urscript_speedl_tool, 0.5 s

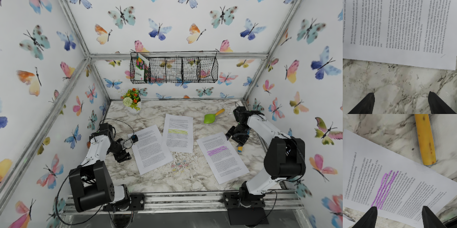R 373 768 416, 0 100 -1, 71 -1 -71, 60. L -251 777 348, 29 94 16, 51 -1 -86, 70. Camera 873, 0 77 63, 100 0 0

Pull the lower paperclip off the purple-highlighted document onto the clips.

halt
